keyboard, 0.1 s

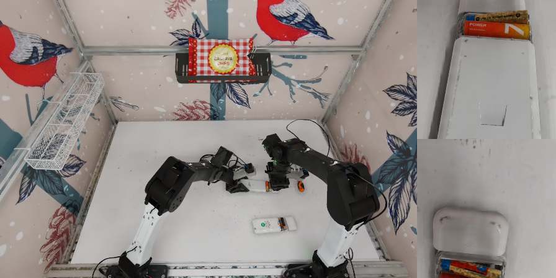R 275 824 453, 7 100 3, 2 3 -100, 56. L 164 871 473, 80 60 -4, -3 -2 -100, 56. Camera 885, 0 77 64, 100 0 0

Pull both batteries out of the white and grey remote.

R> a3 k1 e2 j1 L> x14
